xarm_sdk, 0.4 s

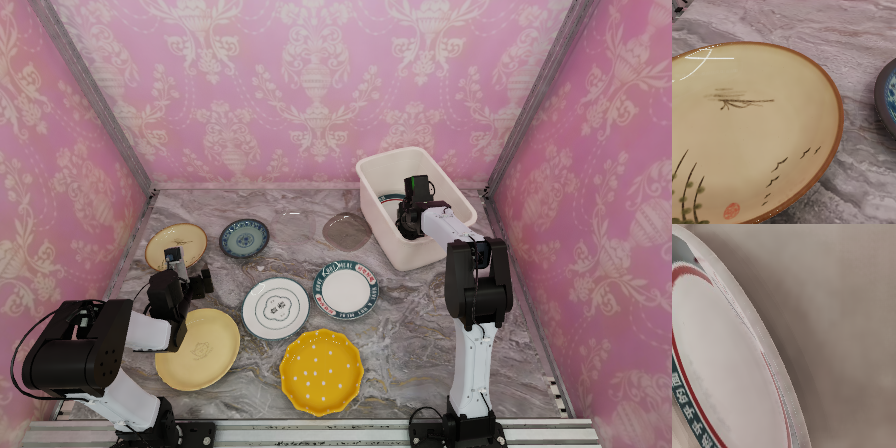R 545 -252 67, 56 3 -83, -83 -3 -56, 24. L 384 343 67, 90 18 -39, 18 -98 -4, 93. Camera -109 -46 883, 62 0 -78, 0 -100 0
right.set_servo_cartesian([545.1, -251.9, 66.6, -146.1, 0.2, -87.5])
right.set_gripper_position(223)
left.set_servo_cartesian([384.1, 343.5, 66.5, -174.7, -67.0, 5.4])
left.set_gripper_position(850)

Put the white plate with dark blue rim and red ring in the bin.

right.set_servo_cartesian([529.7, -252.4, 56.8, -152.9, -0.2, -87.2])
right.set_gripper_position(269)
left.set_servo_cartesian([384.1, 343.5, 66.6, -174.7, -67.0, 5.4])
